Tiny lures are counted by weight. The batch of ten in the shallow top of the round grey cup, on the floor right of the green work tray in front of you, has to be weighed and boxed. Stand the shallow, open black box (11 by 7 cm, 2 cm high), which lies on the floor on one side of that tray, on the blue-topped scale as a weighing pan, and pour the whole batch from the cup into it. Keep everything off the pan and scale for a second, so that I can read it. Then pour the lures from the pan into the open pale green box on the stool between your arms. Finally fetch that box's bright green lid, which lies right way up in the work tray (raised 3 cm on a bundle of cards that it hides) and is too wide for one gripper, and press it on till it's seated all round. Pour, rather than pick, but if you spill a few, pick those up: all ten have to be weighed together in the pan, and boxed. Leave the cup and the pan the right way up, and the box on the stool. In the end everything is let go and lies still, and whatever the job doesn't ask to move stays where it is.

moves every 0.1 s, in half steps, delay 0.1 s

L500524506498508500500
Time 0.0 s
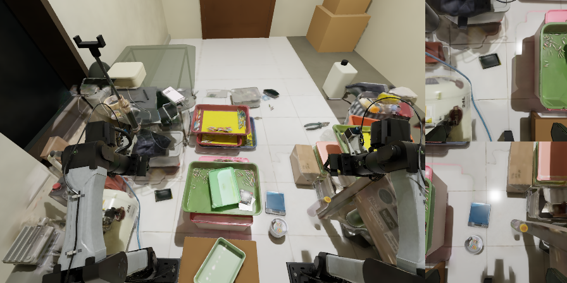C549 R605638336501589546600501495092 L429639340502590544600500496092

L499548514494518500500
L501572518490528501500
L502582520490534501500
L502580520490534501500
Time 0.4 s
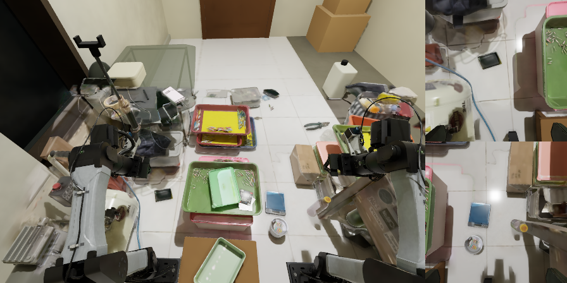C549 R605638336501589546600501495092 L429647342504591542599501489092

L504582520490536501500
L504582522490538501500
L504580520490536499500
L501582518490536501500
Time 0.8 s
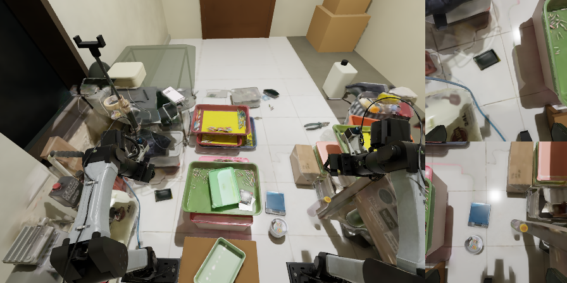C549 R605638336501589546600501495092 L428660346509593535596501472092

L502584520490538501500
L503580518490536501500
L503582518490536501500
L503584518492538501500
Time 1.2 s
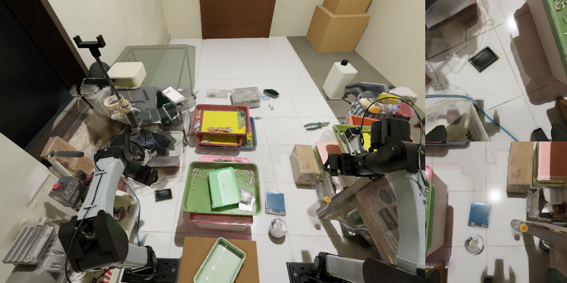C549 R605638336501589546600501495092 L428673350512595528590501457092

L503580516492536501500
L505584514490536503500
L503584516492538503500
L503580516492536503500
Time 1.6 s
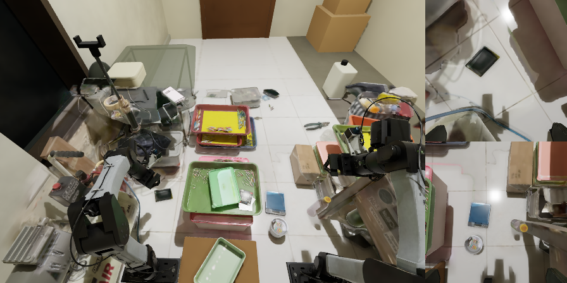C549 R605638336501589546600501495092 L427686354514596522582501443092

L503584514490536505500
L503586514490538505500
L505584512490536507500
L505586512490538507500
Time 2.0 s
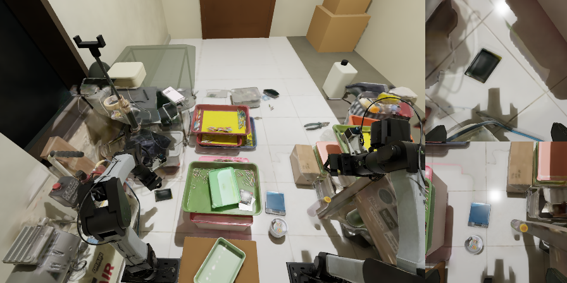C549 R605638336501589546600501495092 L426699358515598516572500430092

L505588514493540509500
L503584512493538509500
L503584512493538509500
L503582516493538511500
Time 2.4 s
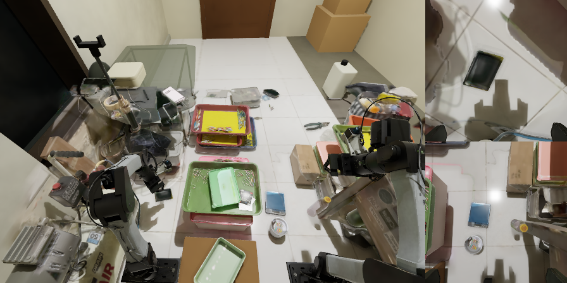C549 R605638336501589546600501495092 L426712361514599510559500419092

L502578520495538510500
L500576528497538510500
L499570536501538510500
L499566534501536510500
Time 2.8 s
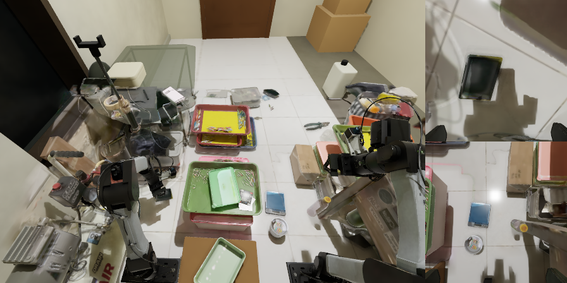C549 R605638336501589546600501495092 L426726363511599503544498410092

L500546524501528508500
L500536522501524508500
L500532526503522508500
L500534526502520506500
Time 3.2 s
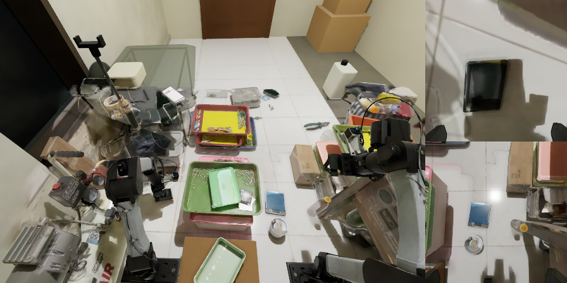C549 R605638336501589546600501495092 L426734365508600501533498406092

L501534518500518506500
L501528518500516504500
L504522520502514504500
L504520520502514504500
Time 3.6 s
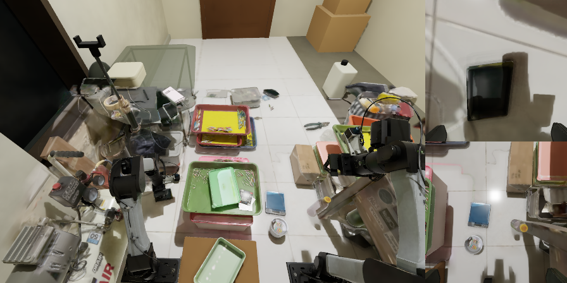C549 R605638336501589546600501495092 L425739366506600500526498404092

L503520518502512504500
L503522516502512504500
L503518514502510502500
L503512514500508502500
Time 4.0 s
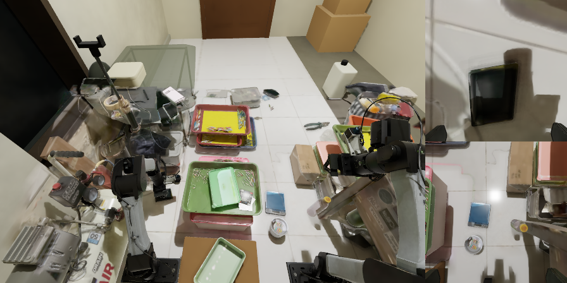C549 R605638336501589546600501495092 L425742367504600500522499403092

L503508514502506502500
L503506514502506502500
L505506510
L505506510
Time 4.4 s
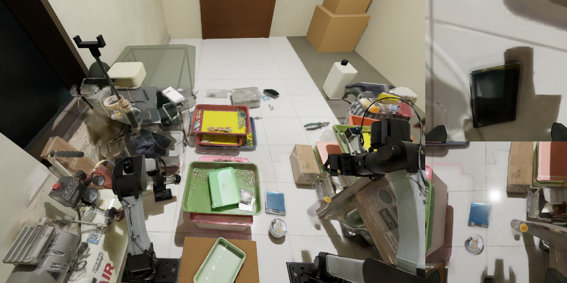C549 R605638336501589546600501495092 L425743368504600500521499402092

L505504508
L502502506
hold
hold
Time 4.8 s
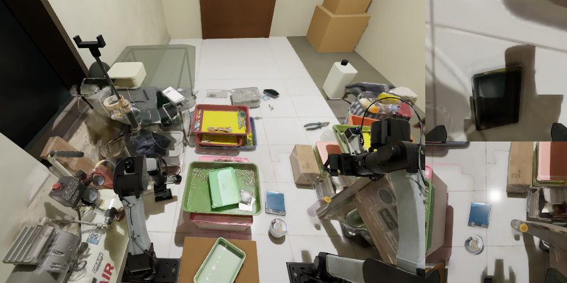C549 R605638336501589546600501495092 L426743369504600500519499402092

hold
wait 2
L502506500499500508500
L504512500495500518500
L508522499492500533500
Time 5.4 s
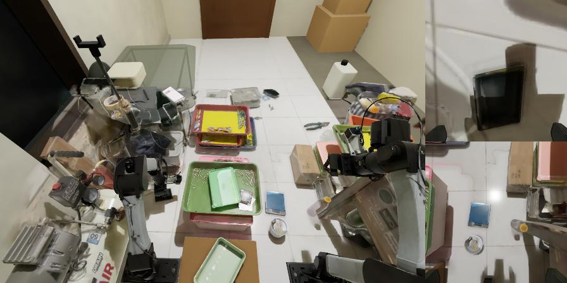C549 R605638336501589546600501495092 L426744370501600500518500402092

L506528498491496543500
L502530496492494549500
L496530496492492553500
L488532497496490546500
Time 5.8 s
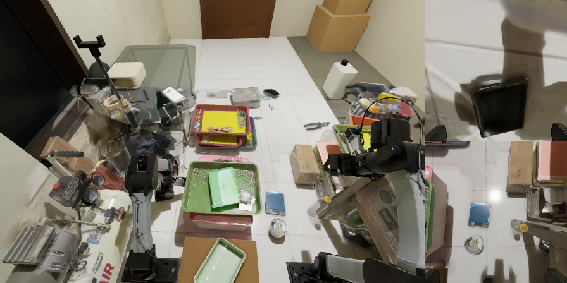C549 R605638336501589546600501495092 L430749371483598497514499401092

L484534495497490538500
L481530491498490528500
L483524493498492522500
L488518495499492518500
